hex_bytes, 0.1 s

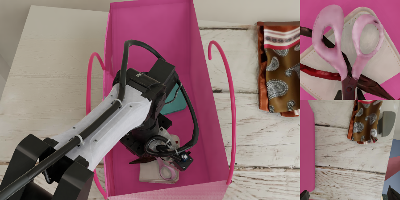R 296 499 220, -3 88 47, 100 -1 9, 92. L 0 759 232, 11 99 -12, -65 -2 -76, 15. Camera 802, 0 91 42, 100 0 0

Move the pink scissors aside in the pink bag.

8008008008008008000008008008007F87F8803EE9
